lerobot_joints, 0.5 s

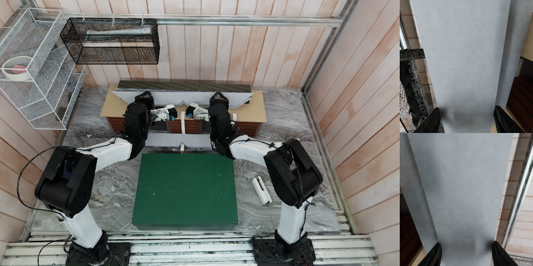R joints 33 109 65 32 35 -83, 499 -102 205, 98 -6 -17, 17 -3 99, 59. L joints -21 102 57 33 -18 86, 506 161 203, 98 -5 -19, -19 2 -98, 59. Camera -123 -11 898, 56 -2 -83, -2 -100 1
{"right_j1.pos": 33.4, "right_j2.pos": 108.8, "right_j3.pos": 65.3, "right_j4.pos": 31.8, "right_j5.pos": 35.1, "right_j6.pos": -82.6, "right_grip.pos": 65, "left_j1.pos": -20.9, "left_j2.pos": 102.5, "left_j3.pos": 57.5, "left_j4.pos": 33.0, "left_j5.pos": -18.0, "left_j6.pos": 86.4, "left_grip.pos": 65}

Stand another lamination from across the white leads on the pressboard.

{"right_j1.pos": 32.1, "right_j2.pos": 116.0, "right_j3.pos": 63.3, "right_j4.pos": 43.5, "right_j5.pos": 34.2, "right_j6.pos": -85.0, "right_grip.pos": 53, "left_j1.pos": -20.1, "left_j2.pos": 112.0, "left_j3.pos": 58.1, "left_j4.pos": 44.4, "left_j5.pos": -17.3, "left_j6.pos": 87.3, "left_grip.pos": 54}
